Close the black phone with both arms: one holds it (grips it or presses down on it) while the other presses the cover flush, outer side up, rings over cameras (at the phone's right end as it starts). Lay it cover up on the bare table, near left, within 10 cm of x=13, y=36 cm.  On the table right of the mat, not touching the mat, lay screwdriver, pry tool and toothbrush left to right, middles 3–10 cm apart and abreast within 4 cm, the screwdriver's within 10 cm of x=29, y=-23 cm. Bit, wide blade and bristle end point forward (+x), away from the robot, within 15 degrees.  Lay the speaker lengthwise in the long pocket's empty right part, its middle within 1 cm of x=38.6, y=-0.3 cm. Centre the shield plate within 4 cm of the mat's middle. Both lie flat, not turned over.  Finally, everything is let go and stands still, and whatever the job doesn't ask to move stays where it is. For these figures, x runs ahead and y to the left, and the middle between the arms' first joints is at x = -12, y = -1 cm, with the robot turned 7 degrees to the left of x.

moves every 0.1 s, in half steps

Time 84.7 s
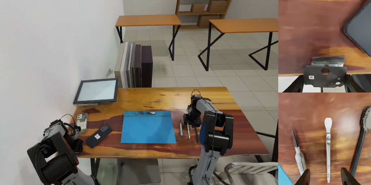C546 R575699359497600499599503486050 L398699321500600501600500498066

R493412471512498495500 L507430525509500507490
R487408449511498493500 L520442522507500505490
R488426459510498495500 L514454523509498505490
R487438457506498495500 L531464529509496505490
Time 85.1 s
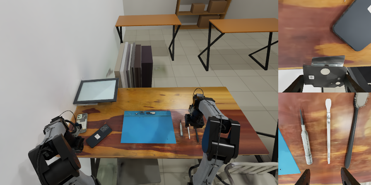C546 R573690352497600501599503486050 L401693322500600501600500496066

R486444447 L552472533509496505490
R486446445502498496500 L558476532506496503490
R491448473507498493500 L567484523504494502490
R495460490509498493500 L576492516500492500490
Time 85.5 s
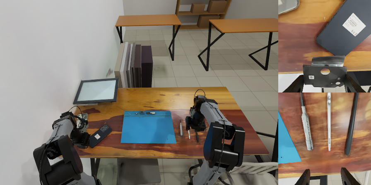C546 R572686345497600499599503485050 L410691327498600503600502494066

R495472494508498495500 L569494511500492498490
R496472496506496495500 L568492515500490500490
R496470498508496495500 L573490521502490500490
R496468502508496495500 L566490517502492500490
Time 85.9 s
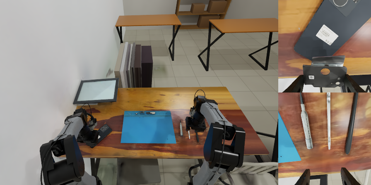C546 R572686344497600499599502485050 L422692331499600502600501493066

R498472502508496495500 L566490519502490500490
R498482502506498497500 L573490523502490500490
R500492504 L562488520502490500490
R500496502 L565488525502490500490
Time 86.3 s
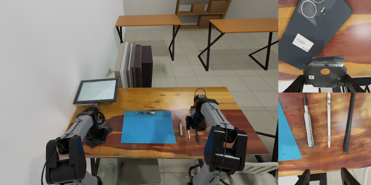C546 R571683344499600501599501486050 L434692333499600501600501494066

L570488531502490500490
L562488534504492500490
L562486536504490500490
L569486541504492500490
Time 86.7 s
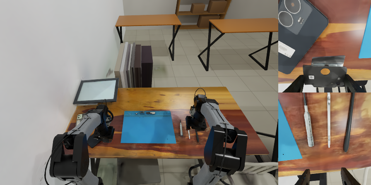C546 R571683344499600501599501486050 L444692337499600500600501494066

L562486538504492500490
L566486535504492500490
L572484537504492498490
L564486536504492498490
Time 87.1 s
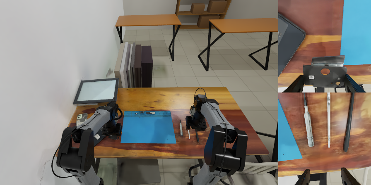C546 R571683344499600502599501486050 L455692341499600501600501494066

L568486535504492498490
L574486537504492498490
L568486533504492498490
L570486533504492498490
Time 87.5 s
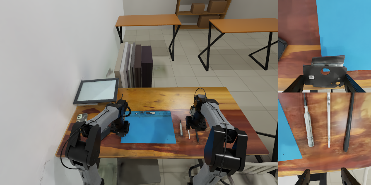C546 R571683344499600502599501486050 L466692346499600501600501495066

L574486535502492498490
L568488533504494498490
L572488533504494498490
L576488534502494498490
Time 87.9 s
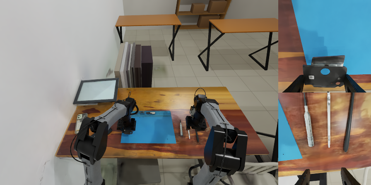C546 R571683344499600502599501486050 L476692350498600500600502495066

L570488533504494498490
L574488531504494498490
L576488530502494498490
L570488531504494498490
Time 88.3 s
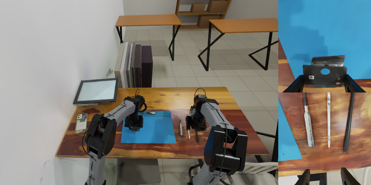C546 R571683344499600502599501486050 L487692354498600501600502495066

L574490531504496498490
L578488530
L570490531504496498490
L571492529
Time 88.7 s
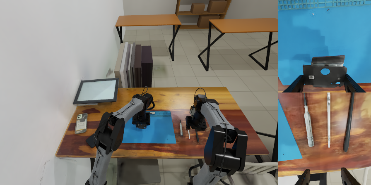C546 R571683344499600502599501486050 L498692358498600501600502495066

L573490529
L555490524502494498490
L546512515
L535524512
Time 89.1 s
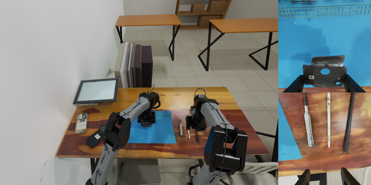C546 R571683344499600502599501486050 L506692361498600500600502496066

L529524511
L521526510
L519520508506498495490
L517518504506500495490
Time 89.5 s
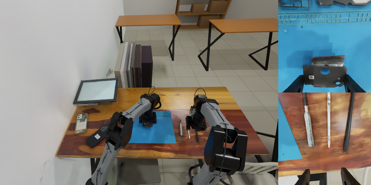C546 R571683344499600502599501486050 L508698364499600501600501497066

L507524493
L505520491
L507518493
L505514491
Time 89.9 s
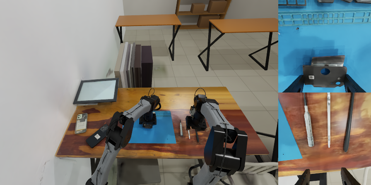C546 R571683344499600502599501486050 L508701364499600502600501497066

L505516491
L505518491
L507514493
L505510493
